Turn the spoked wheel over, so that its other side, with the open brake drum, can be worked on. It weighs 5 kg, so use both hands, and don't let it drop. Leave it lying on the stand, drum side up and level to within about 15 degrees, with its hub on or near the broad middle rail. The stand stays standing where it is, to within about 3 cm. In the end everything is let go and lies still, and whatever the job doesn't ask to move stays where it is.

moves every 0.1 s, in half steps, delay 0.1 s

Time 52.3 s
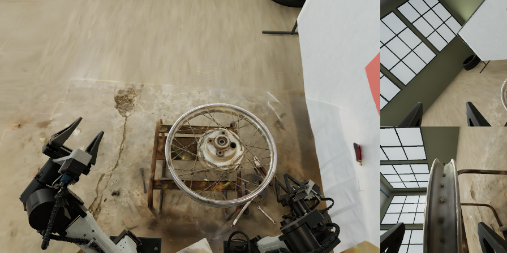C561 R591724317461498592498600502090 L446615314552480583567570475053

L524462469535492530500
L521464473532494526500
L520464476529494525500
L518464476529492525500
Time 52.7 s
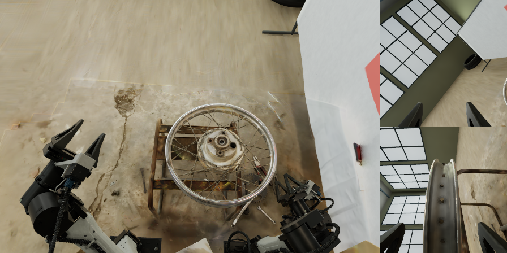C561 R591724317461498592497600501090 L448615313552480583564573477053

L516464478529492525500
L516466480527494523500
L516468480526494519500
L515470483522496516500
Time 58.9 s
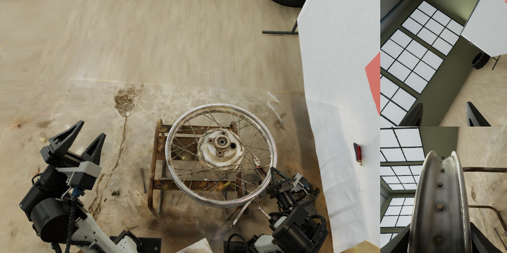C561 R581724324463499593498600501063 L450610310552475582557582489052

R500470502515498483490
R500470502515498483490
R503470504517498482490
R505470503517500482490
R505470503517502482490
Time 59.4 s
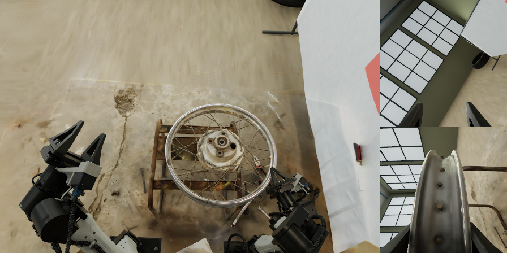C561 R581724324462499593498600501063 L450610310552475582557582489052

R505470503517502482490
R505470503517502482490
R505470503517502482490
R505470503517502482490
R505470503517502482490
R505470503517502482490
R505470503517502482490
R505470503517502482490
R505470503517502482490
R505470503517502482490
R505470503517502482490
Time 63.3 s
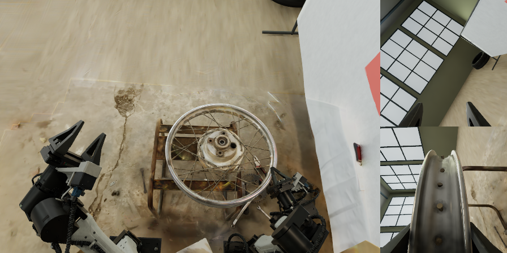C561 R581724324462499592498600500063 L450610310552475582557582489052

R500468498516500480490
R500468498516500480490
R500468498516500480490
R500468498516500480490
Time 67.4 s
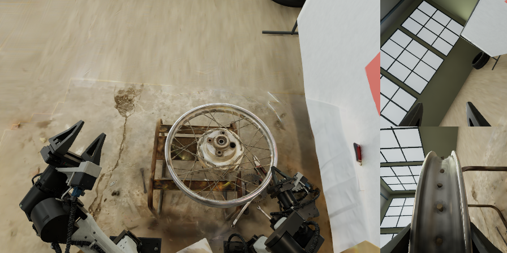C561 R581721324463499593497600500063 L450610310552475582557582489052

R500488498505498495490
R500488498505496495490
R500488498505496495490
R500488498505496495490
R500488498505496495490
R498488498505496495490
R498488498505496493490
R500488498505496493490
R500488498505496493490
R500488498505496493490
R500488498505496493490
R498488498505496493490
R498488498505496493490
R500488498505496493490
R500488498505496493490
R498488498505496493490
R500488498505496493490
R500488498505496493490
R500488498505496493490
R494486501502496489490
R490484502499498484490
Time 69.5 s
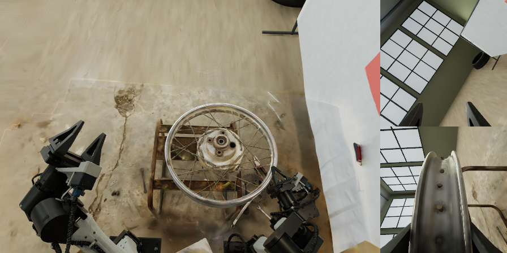C561 R581721324463499593497600499063 L450610310552475582557582489052

R489480504496498480490
R489480508493496477490
R490480510494494479490
R489482508494492479490
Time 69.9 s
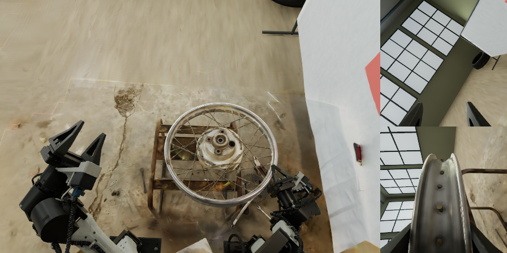C561 R580717324467503594500600497064 L450610310552475582557582489052

R487480505496490478490
R485474505497488476490
R482466504499488474490
R480456504502486469490
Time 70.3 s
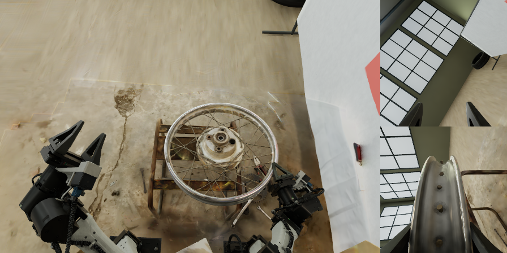C561 R580715325471509595500600490064 L450610310552475582557582489052

R476450505505484466490
R475444505507482464490
R475438505509480462490
R473434505511480461490
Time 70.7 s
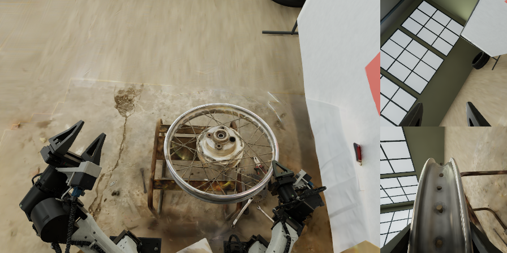C561 R580713326474516595500599484064 L450610310552475582557582489052

R470432504512478459490
R468430504514478458490
R466428505516476458490
R464424505518474456490
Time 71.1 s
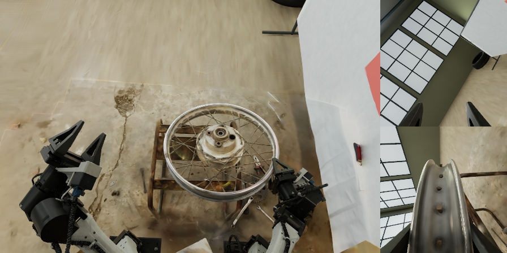C561 R580709327477521595502598478064 L450610310552475582557582489052

R464424505520472455490
R464424503520470455490
R464430503522468457490
R465434501524468458490
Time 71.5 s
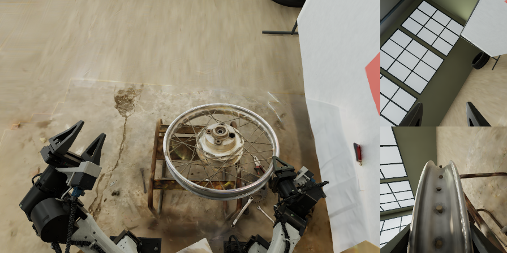C561 R579707327479525594503597475064 L450610310552475582557582489052

R465438501526468458490
R465438501526468458490
R467438500526468458490
R468440502526466458490
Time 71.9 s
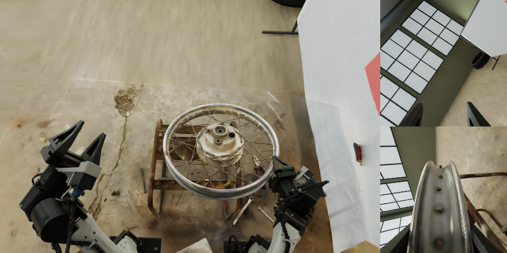C561 R579707327480526594504596474064 L450610310552475582557582489052

R467442500527466460490
R469448500525468462490
R471462498522470467490
R500500500500500500490
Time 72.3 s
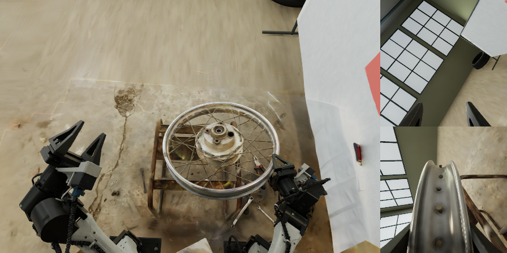C561 R578704328479526594508597475064 L450610310552475582557582489052

R500500500500500500490
R504512497
R502508500
R504512499505496495490
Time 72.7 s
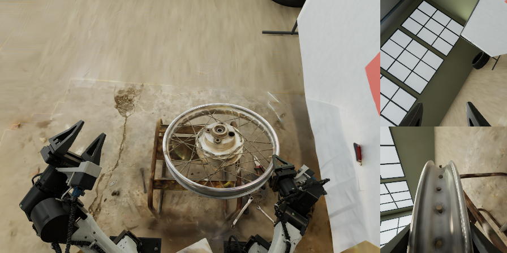C561 R579705328480528594504596472064 L450610310552475582557582489052

R502508500507496493490
R502508500509494492490
R500508500509494492490
R500502502506494491490
R496496503504494491490
R497490505502494489490
R497482507500494490490
R496468509499494486490
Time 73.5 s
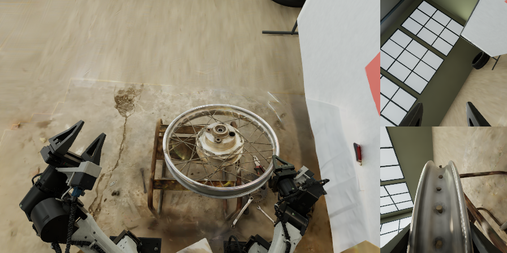C561 R579706327480530593502595470064 L450610310552475582557582489052

R493458514500490482490
R493450518504488477490
R492448522507484474490
R493446524509484472490
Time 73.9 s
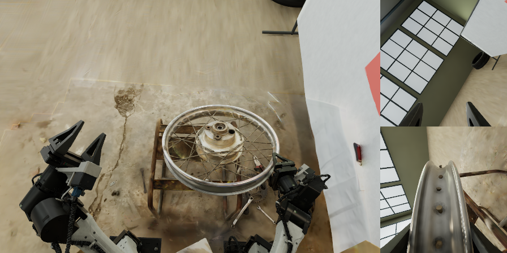C561 R578702328482535592503593465064 L450610310552475582557582489052

R491444524508482470490
R489440527508480470490
R489440529508480468490
R487442527508480468490
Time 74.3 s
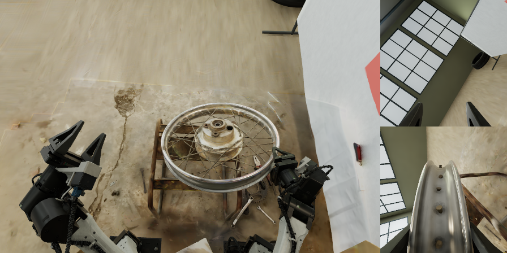C561 R576695331481538591510592463064 L450610310552475582557582489052

R487442527508480468490
R485442529509480465490
R485444529509480465490
R487450529507480466490
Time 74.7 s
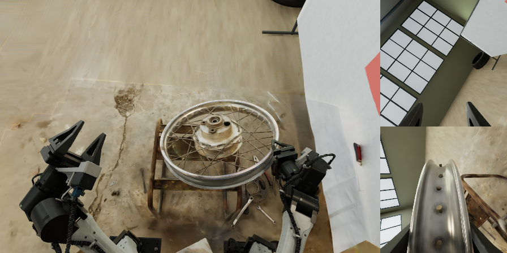C561 R574687334481541589519591462064 L450610310552475582557582489052

R489454529508482468490
R493464526507484472490
R496472521505486475490
R500482518505488476490
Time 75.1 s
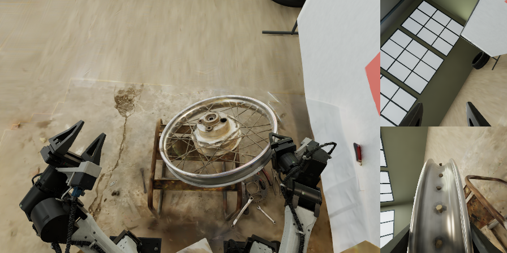C561 R571680337479542588528589464064 L450610310552475582557582489052

R502486518506490478490
R505494515504492481490
R507498515505492483490
R511500514505492483490
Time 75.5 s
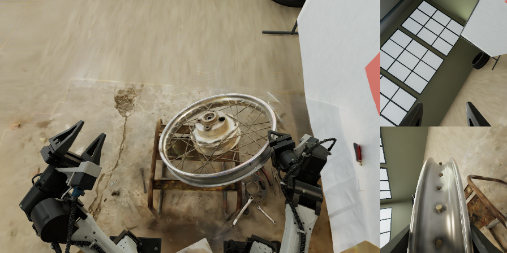C561 R570678338478542588531588465064 L450610310552475582557582489052

R511502514505494483490
R511502514505494483490
R511502514505494483490
R511502514505494483490
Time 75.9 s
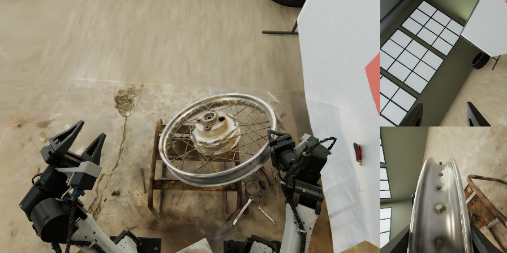C561 R570678338478543588532588465064 L450610310552475582557582489052

R511504512505494485490
R508506509505496485490
R505506507504496487490
R507508507502496489490
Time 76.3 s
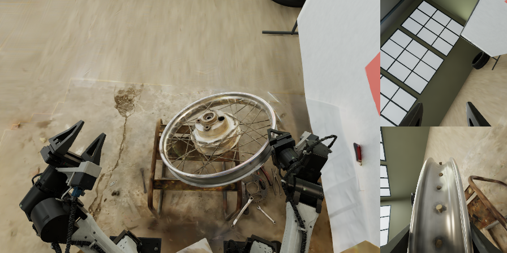C561 R570677339477542588534588467064 L450610310552475582557582489052

R507510505502498491490
R507508505
R505506503
R505506503
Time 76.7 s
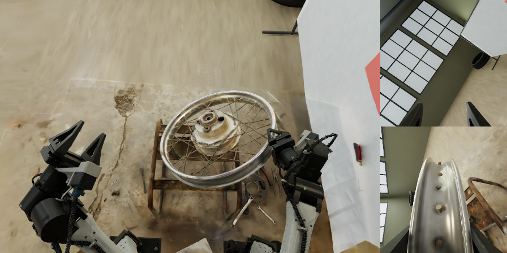C561 R570677339476542588539587469064 L450610310552475582557582489052

R505506503
R505506503
R505506503
R505506503
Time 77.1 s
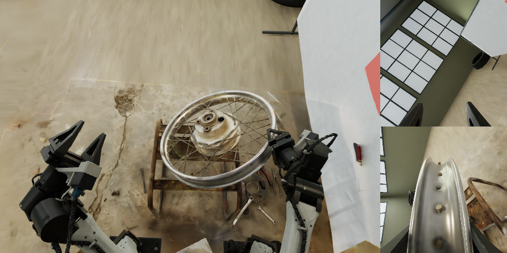C561 R570677339476542588540587469064 L450610310552475582557582489052

R505504503
hold
hold
R500496502
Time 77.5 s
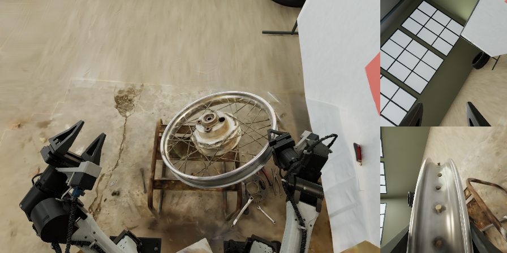C561 R571678339477543588539586468064 L450610310552475582557582489052

R500494502
R498492502
R496488503
R498488502
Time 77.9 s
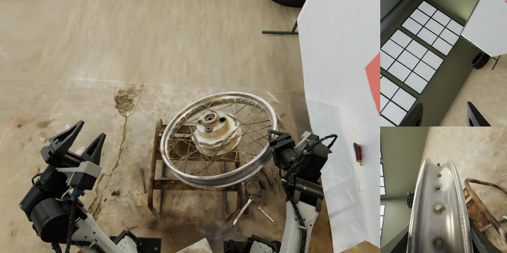C561 R571679339478543587539586467064 L450610310552475582557582489052

R498488502
R495484507504498499490
R494478511504498497490
R493472518503498495490
R492466522503496493490
R487458527502494491490
R479448529504492489490
R473440530505488487490
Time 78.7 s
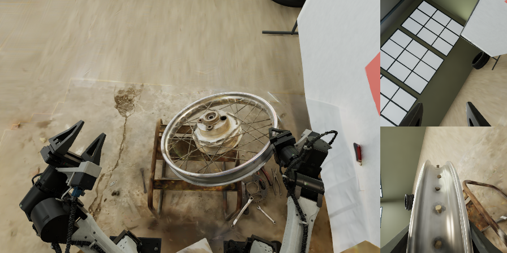C561 R573679342481547586539584463063 L450610310552475582557582489052

R467434531509486484490
R462428534511484484490
R458426537511482482490
R453422540511482482490
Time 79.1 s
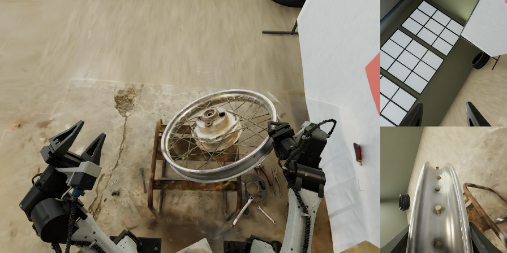C561 R571675346483550585545581462063 L450610310552475582557582489052

R447420541511480482490
R443420540513480481490
R438422539513480481490
R434424536513482483490
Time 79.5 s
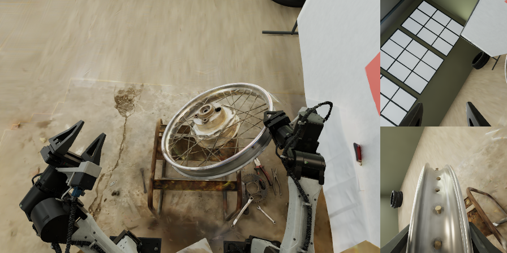C561 R568667351484552584556575465063 L450610310552475582557582489052

R434428536513482483490
R433432534513484485490
R433438534513486485490
R427434531517484484490
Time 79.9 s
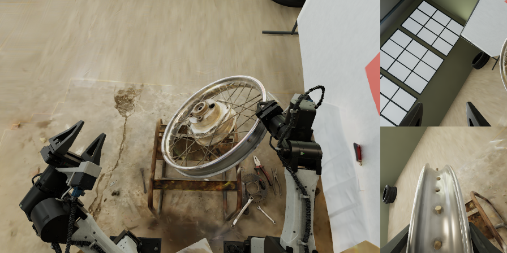C561 R562660355486553584566568468063 L450610310552475582557582489052

R418432529521482482490
R409430526525478481490
R402426522528474478490
R395426517529470480490
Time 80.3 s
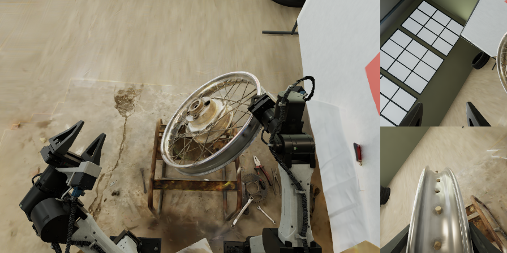C561 R556654357492552585573562469063 L450610310552475582557582489052

R393430515529470480490
R395436515529472482490
R396440513529472482490
R391440514529468482490
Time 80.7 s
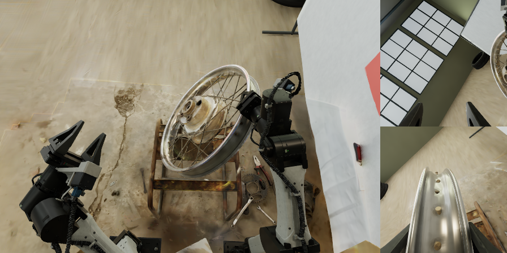C561 R548648356493547588581554477063 L450610310552475582557582489052

R385440515531464480490
R380442514531462480490
R380446514531464482490
R382452511529464482490
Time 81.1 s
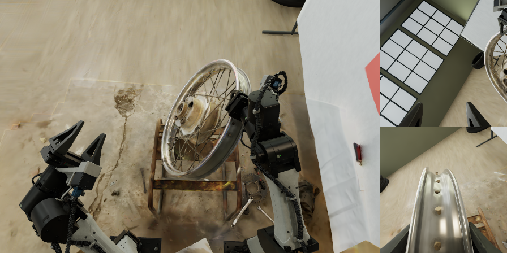C561 R538642354491541591588546488063 L450610310552475582557582489052

R384456509529466484490
R385460507528466486490
R387466504526468489490
R388470500524468489490
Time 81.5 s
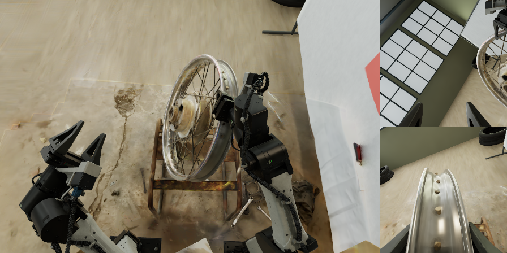C561 R527637352484533593594534504063 L450610310552475582557582489052

R389474498523468491490
R392478499521468494490
R390482500519468494490
R389484498517466495490
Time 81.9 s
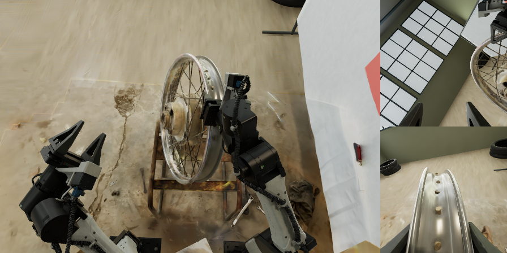C561 R517633349476528593596522518063 L450610310552475582557582489052

R389486496515466495490
R389490494513466495490
R390492489513466495490
R394498480511464496490
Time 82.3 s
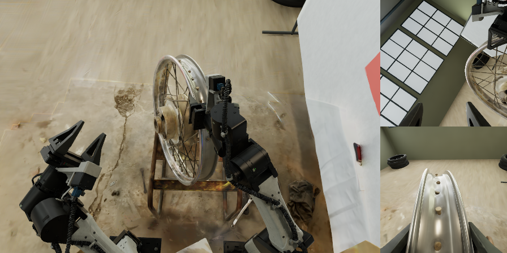C561 R507631346467524591594511532063 L450610310552475582557582489052

R402500479507466496490
R420504485504472501490
R433508489501478504490
R444510493498484509490
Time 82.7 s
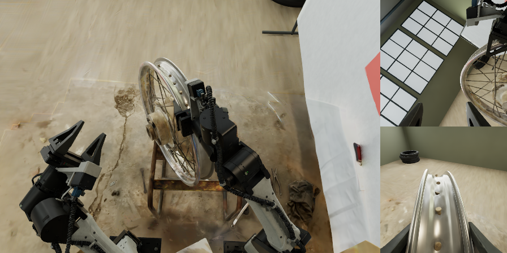C561 R497630342455521587589499546063 L450610310552475582557582489052

R453510497496488511490
R460512502494492511490
R455512497496490511490
R450512494496486509490
